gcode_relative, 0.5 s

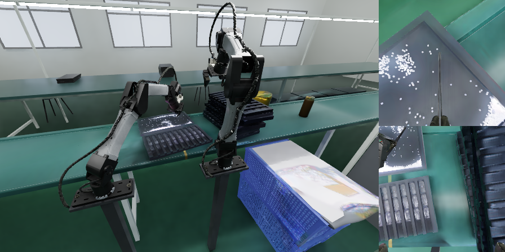R 274 -299 308, 46 1 -89, -1 -100 -2, 93. L 477 -150 75, 45 -37 -82, -59 -81 4, 3. Camera -446 49 509, 83 -25 -50, -28 -96 0

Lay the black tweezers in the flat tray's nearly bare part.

T2 G91 G1 X5.3 Y-4.7 Z-14.1 A-0.1 B-0.1 C-0.3 S0.0
